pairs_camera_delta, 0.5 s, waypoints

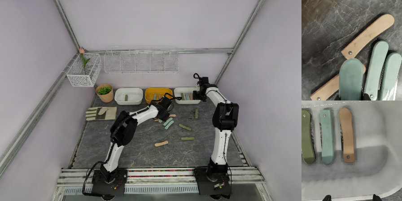R 381 -22 1030, 3 23 97, 99 10 -5, 44. L 95 123 937, 24 30 92, 83 44 -35, 23. Camera 875, 1 -64 -77

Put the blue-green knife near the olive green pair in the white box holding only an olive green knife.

R: position x=+10 y=+95 z=-71 rotation rx=-1.9 ry=+8.5 rz=+9.5 grip=+1 | L: position x=-126 y=-104 z=+34 rotation rx=+7.4 ry=-8.1 rz=-16.4 grip=-23
